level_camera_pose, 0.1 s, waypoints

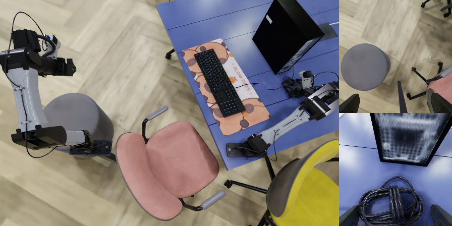R 703 957 554, -38 50 78, 89 -3 45, 90. L -448 674 463, 1 88 47, 100 0 -3, 92. Camera 978, 0 93 36, 100 0 0
R676739389462550578589497545090 L388669366501588547600500497092

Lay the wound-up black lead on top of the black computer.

R673742390462550577589499545091
